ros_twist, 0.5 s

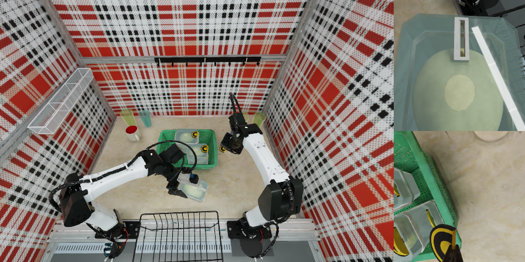R 334 -220 192, 34 18 -92, -43 -85 -32, 2. L 137 -28 163, -25 -58 -78, -94 35 3, 79. Camera -123 -72 866, 65 1 -76, 0 -100 -1

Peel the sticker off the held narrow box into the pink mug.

right_twist: {linear: {x: 0.229, y: -0.151, z: 0.000}, angular: {x: -0.07, y: 0.04, z: -0.35}}
right_gripper: {position: 0.000}
left_twist: {linear: {x: -0.260, y: -0.044, z: -0.039}, angular: {x: -0.12, y: -0.06, z: -0.88}}
left_gripper: {position: 0.068}
